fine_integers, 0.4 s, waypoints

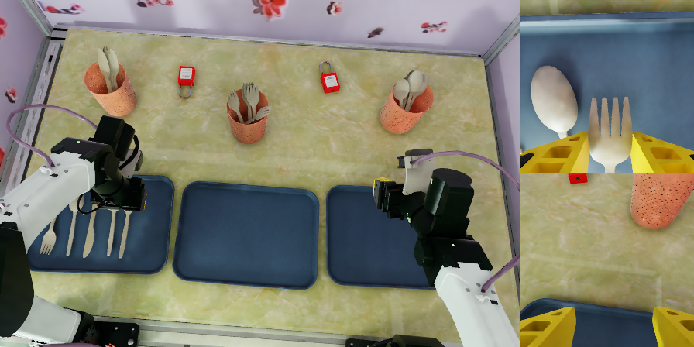R 338 -289 116, 73 11 -68, 16 -99 0, 52. L 276 266 37, -2 0 -100, 1 -100 0, 26. Camera 57 -23 879, 34 1 -94, 7 -100 1
33778,-28928,11602,-28128,-2238,-12336,5216,27638,26553,3716,-31387,-167,379,2615

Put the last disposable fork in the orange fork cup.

33816,-28939,11640,-28121,-2218,-12368,5264,27911,26477,5807,-31481,-273,-35,0
